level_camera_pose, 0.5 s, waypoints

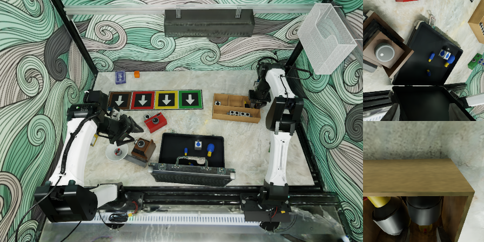R 370 846 594, -4 99 -11, 99 3 -15, 26. L -189 678 351, 57 81 15, 72 -57 38, 51. Camera 888, -1 85 52, 100 2 0
R593711398496599489599503485026 L453670338557581515572443538051

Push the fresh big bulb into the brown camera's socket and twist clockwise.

R582695391497600503598503479025 L453670338557581515572443538052
